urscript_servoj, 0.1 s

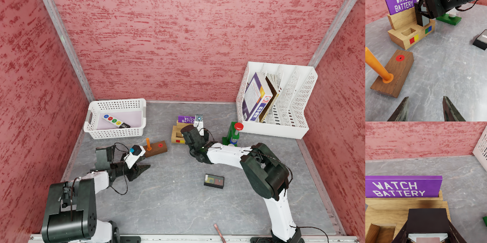R joints 43 124 81 5 41 27, 477 -17 91, 89 -9 -45, -9 -100 1, 44. L joints 8 83 27 8 54 42, 307 217 80, 51 -74 -45, -82 -57 0, 45. Camera -128 71 884, 64 -2 -77, 0 -100 2
servoj([0.7521, 2.1632, 1.4066, 0.0928, 0.7136, 0.4786]) # right
rq_move(136) # right
servoj([0.1451, 1.4437, 0.4641, 0.1379, 0.9391, 0.7406]) # left
rq_move(133) # left

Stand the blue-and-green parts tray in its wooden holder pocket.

servoj([0.7630, 2.1861, 1.3526, 0.2027, 0.7519, 0.4562]) # right
rq_move(255) # right
rq_move(132) # left
